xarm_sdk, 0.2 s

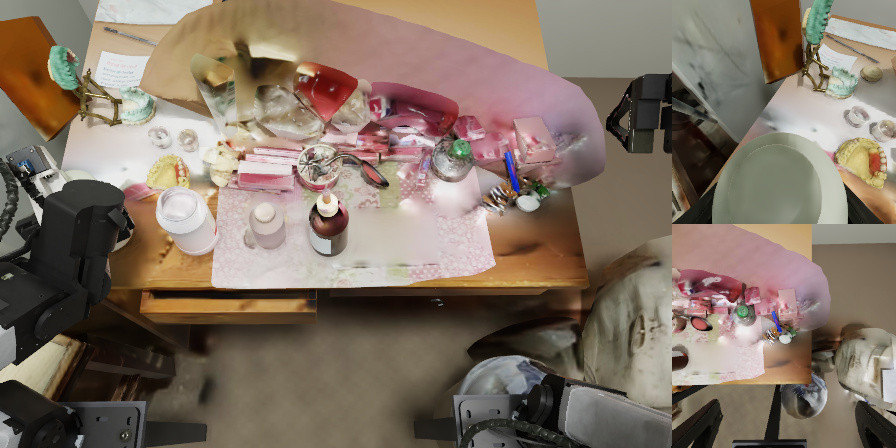R 270 -360 324, 48 -2 -87, -2 -100 1, 93. L 287 295 117, 76 39 -52, 46 -89 0, 71. Camera 1 -25 720, 38 -3 -92, -2 -100 3
right.set_servo_cartesian([269.6, -360.0, 323.8, 179.1, -29.0, -0.6])
right.set_gripper_position(850)
left.set_servo_cartesian([287.0, 294.6, 117.3, 179.8, -58.6, 27.6])
left.set_gripper_position(648)

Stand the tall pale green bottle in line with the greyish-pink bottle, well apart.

right.set_servo_cartesian([269.5, -360.0, 323.9, 179.1, -29.0, -0.6])
left.set_servo_cartesian([283.1, 302.8, 118.1, 180.9, -59.8, 28.1])
left.set_gripper_position(273)
